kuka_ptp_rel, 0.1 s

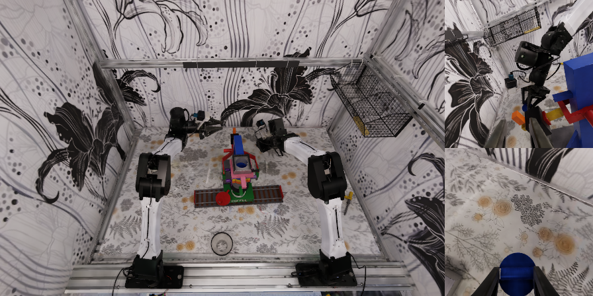R joints 14 133 104 -21 -7 -11, 577 -138 81, 60 29 -75, 45 -89 2, 38. L joints -6 137 107 35 78 13, 535 70 251, 7 -100 -1, -94 -7 -34, 25. Camera -129 58 897, 64 0 -77, -1 -100 -1

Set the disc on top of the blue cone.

R: PTP_REL {A1 0.08, A2 -1.99, A3 -2.95, A4 2.64, A5 -0.45, A6 -0.39}
R: GRIP(0.0)
L: GRIP(26.1)
